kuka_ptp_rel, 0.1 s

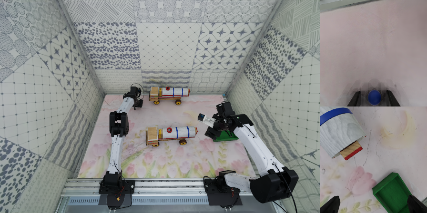R joints 8 72 69 -64 -6 -52, 279 -246 197, 37 16 -91, 83 -50 25, 87. L joints -5 150 134 -43 2 6, 620 236 15, 48 -10 -87, -21 -98 0, 33. Camera -112 59 894, 63 -1 -78, -1 -100 0

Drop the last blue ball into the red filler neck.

R: GRIP(87.4)
L: PTP_REL {A1 -0.01, A2 -0.04, A3 -0.11, A4 0.12, A5 0.00, A6 -0.01}
L: GRIP(33.8)
